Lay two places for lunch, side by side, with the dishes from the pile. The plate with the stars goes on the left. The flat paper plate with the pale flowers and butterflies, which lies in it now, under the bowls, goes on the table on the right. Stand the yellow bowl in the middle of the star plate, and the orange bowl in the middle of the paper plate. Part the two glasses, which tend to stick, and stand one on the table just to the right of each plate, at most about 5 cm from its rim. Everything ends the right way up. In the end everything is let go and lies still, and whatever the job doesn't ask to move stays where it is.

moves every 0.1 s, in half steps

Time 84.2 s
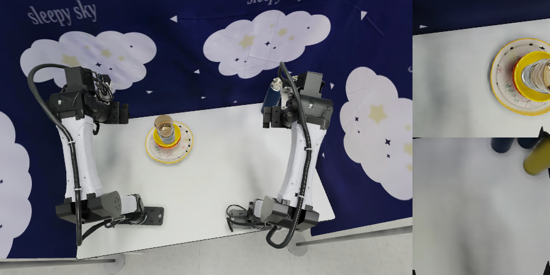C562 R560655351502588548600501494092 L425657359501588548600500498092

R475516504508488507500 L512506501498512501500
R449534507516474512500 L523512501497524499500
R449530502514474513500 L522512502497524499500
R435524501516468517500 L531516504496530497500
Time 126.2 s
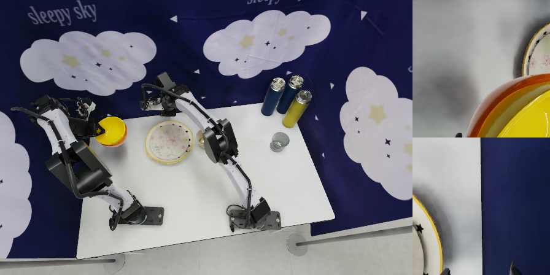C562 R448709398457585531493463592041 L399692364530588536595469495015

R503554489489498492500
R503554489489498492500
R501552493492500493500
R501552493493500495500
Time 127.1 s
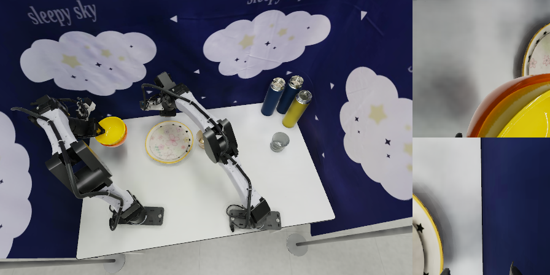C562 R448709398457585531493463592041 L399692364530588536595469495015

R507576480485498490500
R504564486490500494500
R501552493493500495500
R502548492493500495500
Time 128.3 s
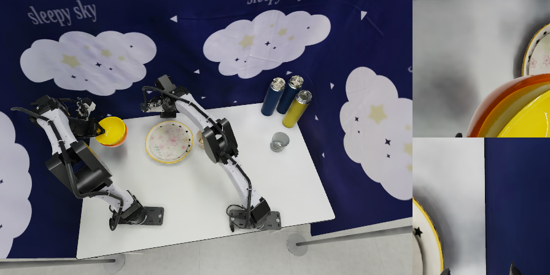C562 R448712398457585531493463592041 L399692364530588536595469495015

R506554486490500494500
R506554486490500494500
R506554486489500492500
R506550486490498494500
R504548486492498493500
R504548486492498493500
R504548486490498494500
R504548486490500494500
R504548486490500494500
R504548486490498494500
R504548486492498493500
R504548486492498493500
R504548486490500494500
R504548486490500494500
R504548486490498494500
R505548488492498493500
R504548486492498493500
R504548486490500494500
R504548486490500494500
R505548488490500494500
R505548488492498493500
R504548486492498493500
R503532494494500497500
R502516499497500499500
R502516499
R502518499
R502518499
R502518499
R502516499
R502518499
R502518499
R502516499
R501516497
R502516499
R502516499
R502516499
R502516499
R502516499
R502516499
R502516499
R502516499
R501516497
R502516499
R501516497
R503518496
R503516496
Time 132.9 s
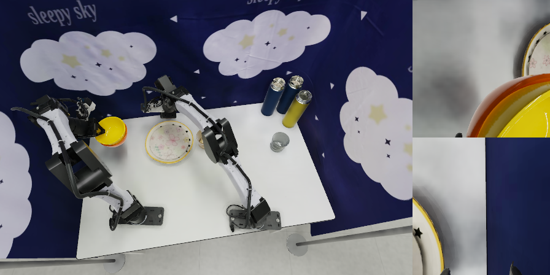C562 R448713398457585531493463592041 L399692364530588536595469495015

R503518496
R503518496
R503518496
R503526494
R504534491
R507542487495500496500
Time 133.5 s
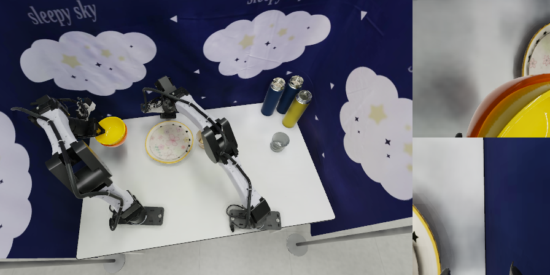C562 R448715399457585531493462592041 L399692364530588536595469495015

R508538482494500497500
R508526485
R508520485
R506510486
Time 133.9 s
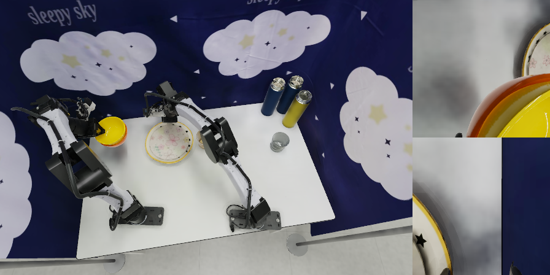C562 R448721397458586530492464593041 L399692364530588536595469495015

R504504486
R502500487
R504498486
R502498487
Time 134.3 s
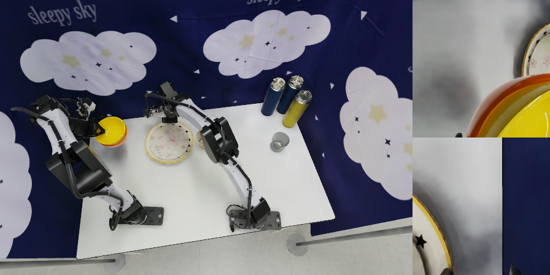C562 R448722397458585530492463593041 L399692364530588536595469495015

R502498487
R502498487
R502498487
R502498487
R502498487
R503498489
R502498490
R499494494
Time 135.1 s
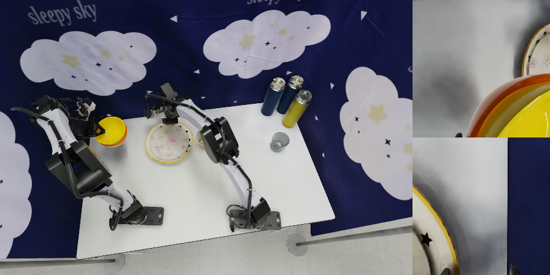C562 R449722396458586530492464593041 L399692364530588536595469495015

R499492494
R498492496
R498492496
R498492496
R498492496
R498492496
R498492496
R498492496
R499492498
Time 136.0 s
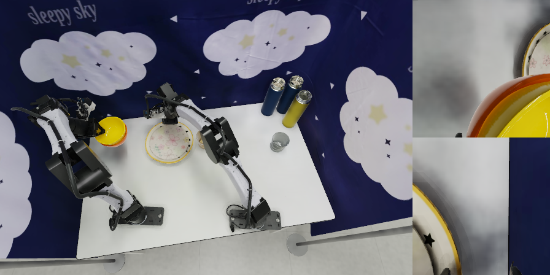C562 R449722396458586529492464593041 L399692364530588536595469495015

R502494499
R502496499
hold
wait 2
R500508500
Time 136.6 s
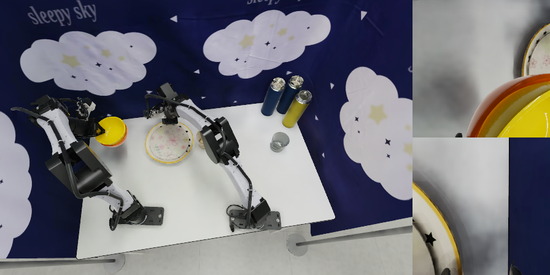C562 R449722396458586529492464593041 L399692364530588536595469495015

R500522500503500501500
R499526503
R502526499
R504528495
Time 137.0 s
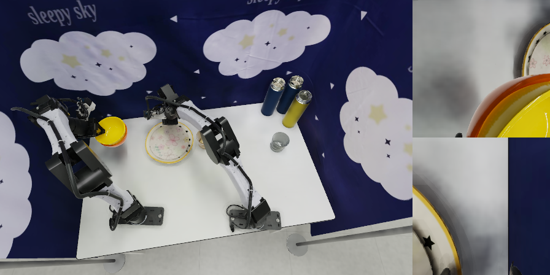C562 R448723396457585531493462592041 L399692364530588536595469495015

R506532490495500496500
R508536482492500493500
R510538476490500490500
R513536473491500491510
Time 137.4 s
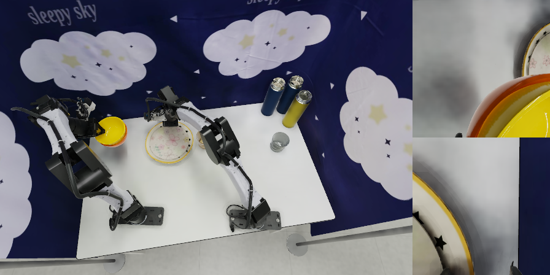C562 R449725394457586529492464593043 L399692364530588536595469495015

R514530475494500492510
R513524473495500496521
R512520471495500496516
R511520462495500496512
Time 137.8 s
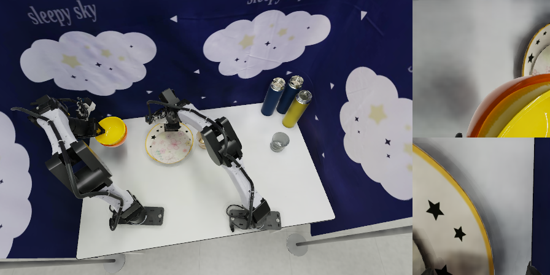C562 R451725390458586529492465593066 L399692364530588536595469495015

R511522458495500496505
R511524453495500496500
R514524454495500496500
R514524454494500494500
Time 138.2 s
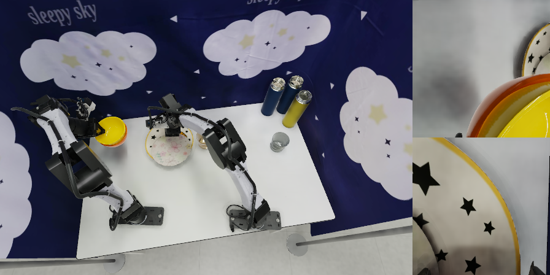C562 R452724384457586529492465593070 L399692364530588536595469495015

R516526453494500494500
R511528465494500494500
R508530473494500494500
R502512499494500494500
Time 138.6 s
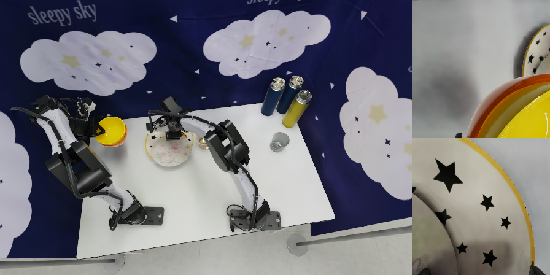C562 R453724380457586529492464593070 L399692364530588536595469495015

R498492517494500494500
R493454522497500495500
R488422529
R498424501508502498500
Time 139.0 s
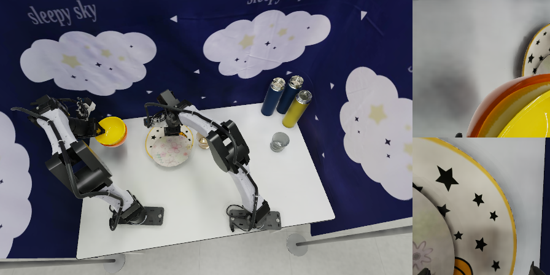C562 R453715380460588526491468594070 L399692364530588536595469495015

R506424477515502499500
R516444449522504495466
R520468431528506494466
R522498431528508489484
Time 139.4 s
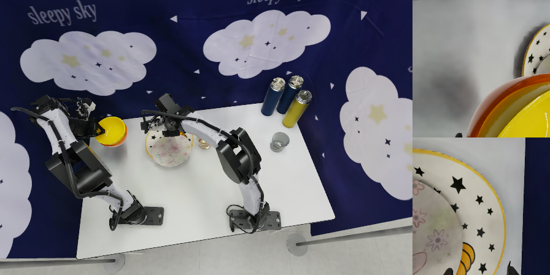C562 R454704370458583537491455589036 L399692364530588536595469495015

R531520431528510485500
R536524435530512484500
R538518436531514486500
R538510439534516487500
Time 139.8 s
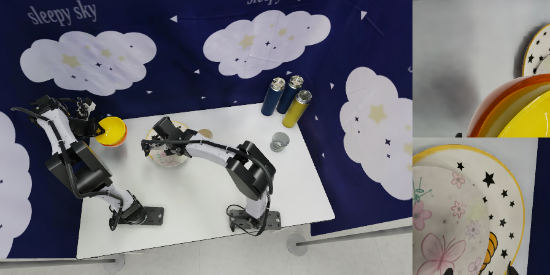C562 R457706357461579548489444582036 L399692364530588536595469495015

R536510440535516486500
R537510442535516486500
R537512442535518486500
R540508443536518487500
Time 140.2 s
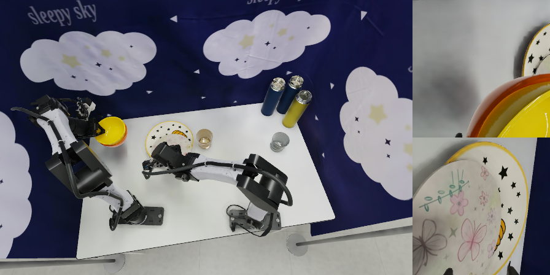C562 R460707342466570563488430571036 L399692364530588536595469495015

R536504449536518490500
R531502472528518492500
R527500483526518493500
R526500484524516494500
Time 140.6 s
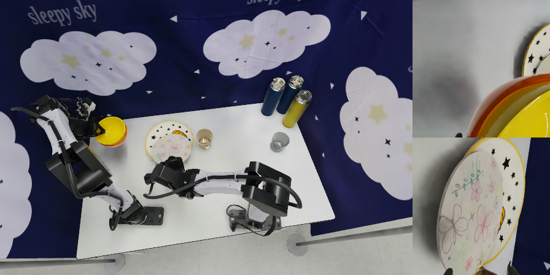C562 R464708333470562572488422562036 L399692364530588536595469495015

R523500479522514495500
R518500483520512496500
R515498490519512497500
R515500494516510496500
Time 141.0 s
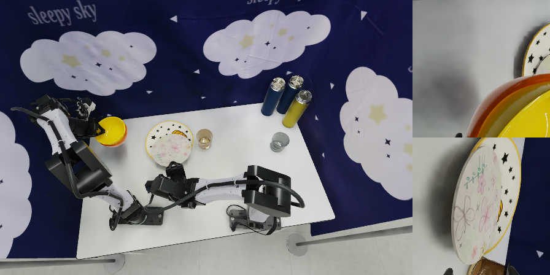C562 R465708329472557577488418556036 L399692364530588536595469495015

R513500495514510497500
R512502493513510495500
R511502492513508495500
R512504493513508495500
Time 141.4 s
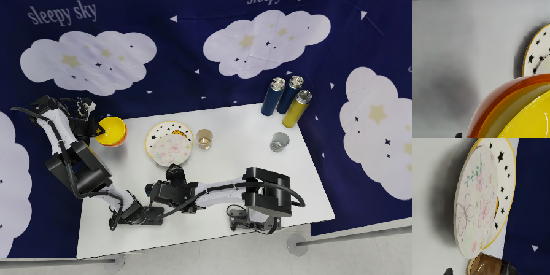C562 R466707326473553580489416553036 L399692364530588536595469495015

R513506500511508494500
R512506505508508494500
R511508508506506494500
R508508507506506494500
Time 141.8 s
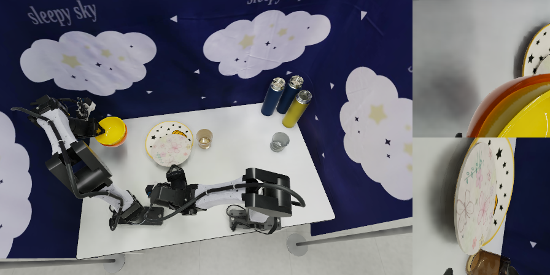C562 R466707326474552581490415551036 L399692364530588536595469495015

R508508507506504494500
R506506506506504494500
R506506506506504494500
R506506506506504494500
R506506506506504494500
R504506507504504495500
R506506506504504495500
R503506505504504495500
R503506505504504495500
R503506505504504495500
R503506505504504495500
R503506505504504495500
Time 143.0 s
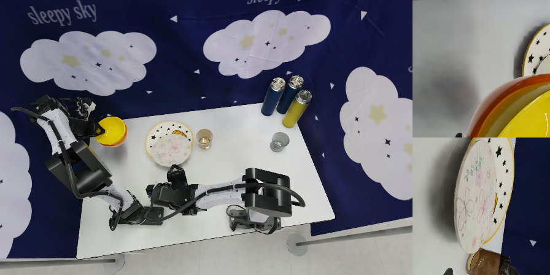C562 R467707326475551582490414551036 L399692364530588536595469495015

R503506505503504494500
R502508504503502494500
R499504503
hold
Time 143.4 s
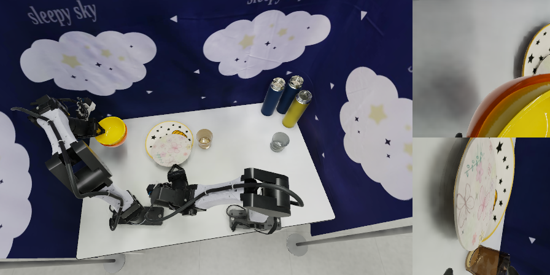C562 R468708326477551583489414550036 L399692364530588536595469495015

R496502502
R496502502
R496502502
R496502502
R496502502
R493530513
R489554526
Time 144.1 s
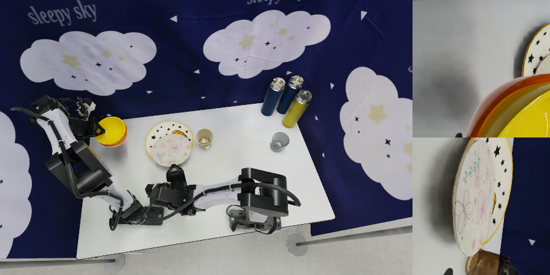C562 R465709327475549583493413549036 L399692364530588536595469495015

R499580537498500492500
R515570528497500486500
R512552527497498486500
R503534530496498493500
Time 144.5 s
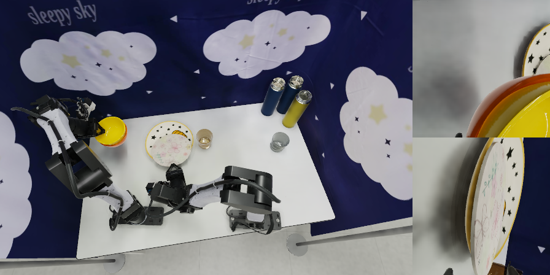C562 R464717331476549584491413548036 L399692364530588536595469495015

R501534540496498493500
R500538543495498491500
R500532534496496493500
R498526526496496493500
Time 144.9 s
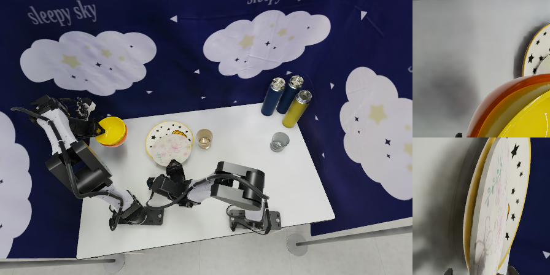C562 R464721337477549584491413548036 L399692364530588536595469495015

R497516515495496496464
R498512510495496496464
R498504508497498499488
R499508507495498498493
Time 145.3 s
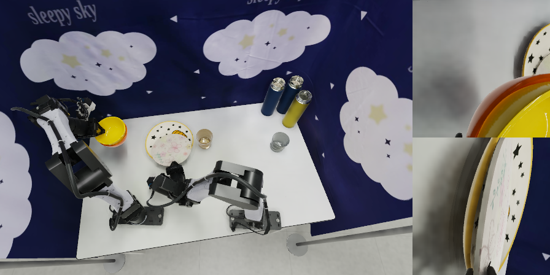C562 R463722338478549584490413548008 L399692364530588536595469495015

R498508505495498498493
R498508505495498498493
R499506503
R499506498495496498493
R499506498495496498493
R500506500495496498493
R495482503496498502493
R487458505497498504493
R487422505497498506493
R487394505498498508493
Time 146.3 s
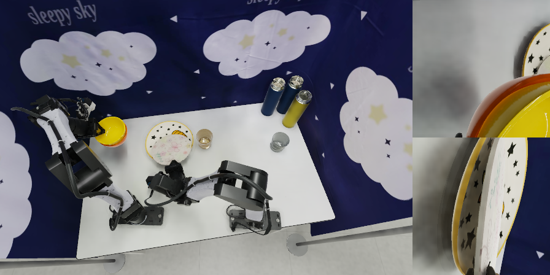C562 R464716338479550584487413548006 L399692364530588536595469495015

R487376505499498512494
R488374504498498513495
R496386502498498508500
R497382504498498510500
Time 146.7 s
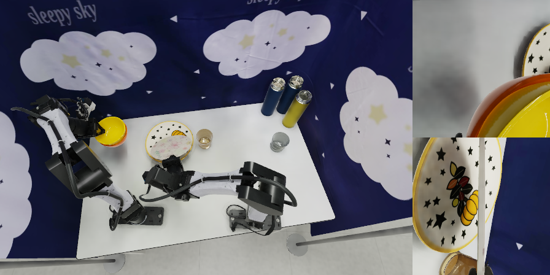C562 R464701337480553583484415550004 L399692364530588536595469495015

R495408507501500511500
R493436508502500512497
R495464507501500511497
R497472506500500509497
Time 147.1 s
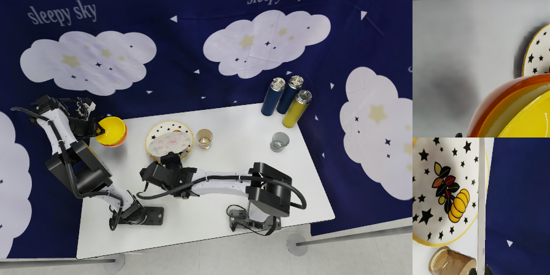C562 R464695337479552583485415550004 L399692364530588536595469495015

R497472506500500509497
R497472506502500508497
R498472508502502508497
R499472507502502508497
R499472507502502508497
R499472507502502508497
R498470508502502508497
R498472508502502508497
R497472506502500508497
R498472505502500508497
R498472505502500508497
R498474505502500508497
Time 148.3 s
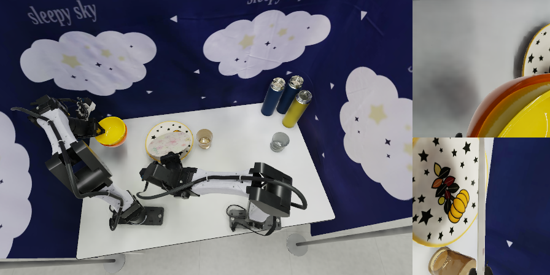C562 R464695337478552583486415550004 L399692364530588536595469495015

R497476506501500506497
R497476506501500506497
R496476505501500506497
R496476505501500506497
R496476505501500506497
R497476506501500506497
R497476506501500506497
R497478504501500506497
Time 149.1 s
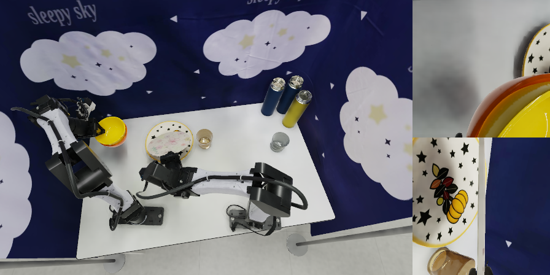C562 R463694337478552583486414550004 L399692364530588536595469495015

R498482505
R498482505
R525472514
R553462522
R577458529499502503497
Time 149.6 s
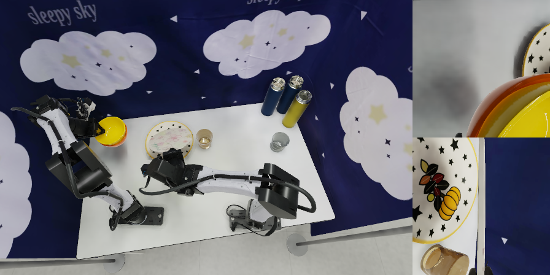C562 R467688340476550583491413549004 L399692364530588536595469495015

R570480521
R569498515495502491497
R575508510494506489497
R585504511494510494497
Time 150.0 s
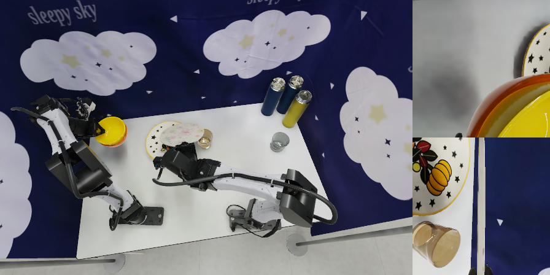C562 R479684343481551584491414550004 L399692364530588536595469495015

R590504511496518497497
R592512507495526498497
R590520504495530498497
R592522503494534501497
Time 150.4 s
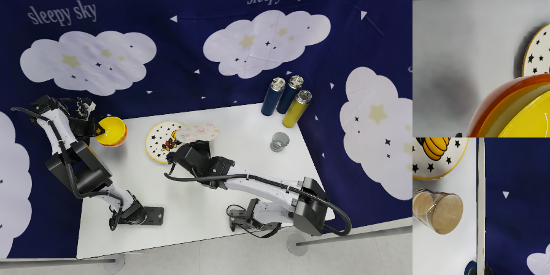C562 R493684344491554584495416554004 L399692364530588536595469495015

R598520504496538502497
R593518505497538504497
R595518504497540504497
R598520502497540504497
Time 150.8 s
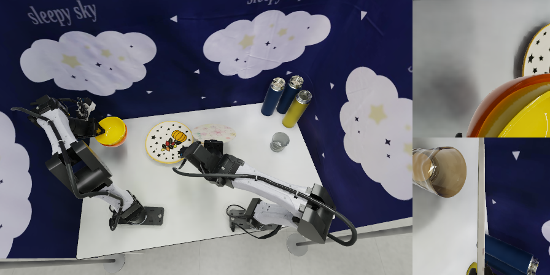C562 R505685345504556583504417556004 L399692364530588536595469495015

R593520500499538503497
R593520500499538503497
R595520499496538502497
R594520497496538500497
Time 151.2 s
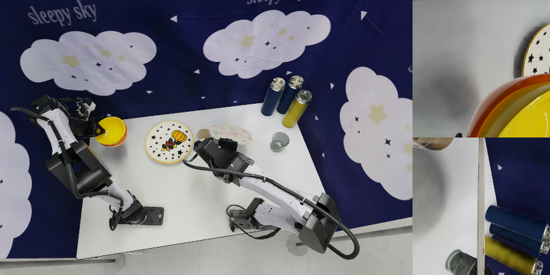C562 R521686346521558579518419555004 L399692364530588536595469495015

R590530499496536500497
R589542500496534502497
R563538498496524500497
R538554500496514500497
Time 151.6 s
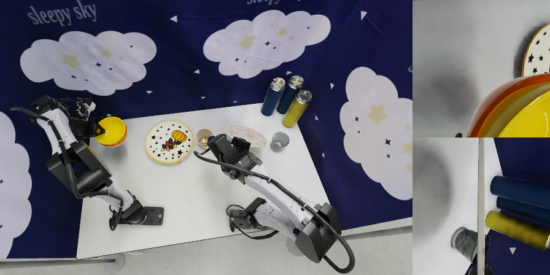C562 R533689347533558574528419551004 L399692364530588536595469495015

R527574504496508500497
R525600500491506496497
R521608498489502492497
R515590494488500490497
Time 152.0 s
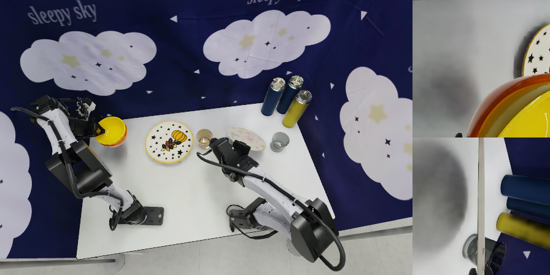C562 R535701349535558573531419550004 L399692364530588536595469495015

R514586488489498492514
R510582488493498495506
R508588482490498494500
R506590474489498492500
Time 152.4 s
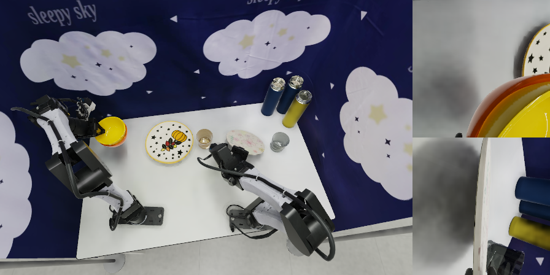C562 R535712348535558573530419550009 L399692364530588536595469495015

R505584475490500494500
R504580478493500495500
R509578479495502496500
R513578477494502494500
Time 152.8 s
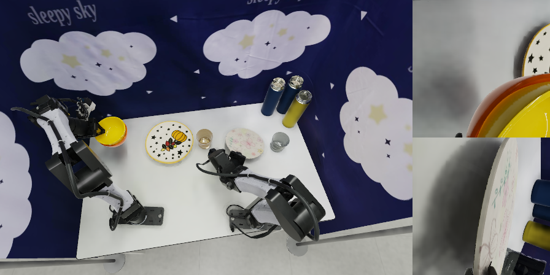C562 R534722348535558574530419549009 L399692364530588536595469495015

R514574475492500493500
R514568475490500494500
R514552475489498497520
R513540473487498498520
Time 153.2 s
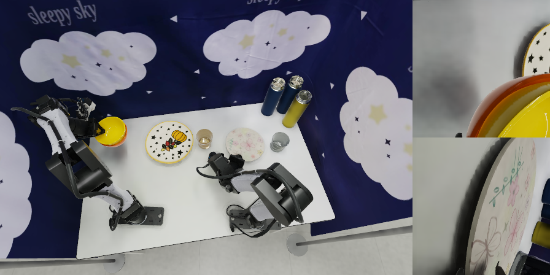C562 R535728347536557574529418549024 L399692364530588536595469495015

R509526479490498498510
R507526480491498500500
R507526480491498500500
R507526480491498500500
R501524468491498500500
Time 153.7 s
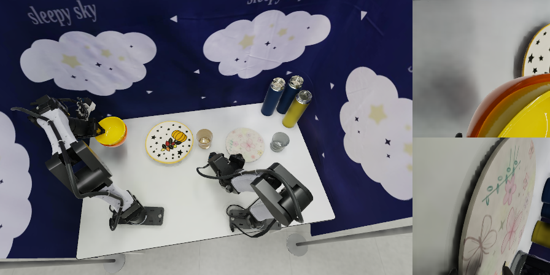C562 R535728347537557574529418549029 L399692364530588536595469495015

R494522455491498500500
R483516448492498502500
R474512451497500506500
R472482465499502512500
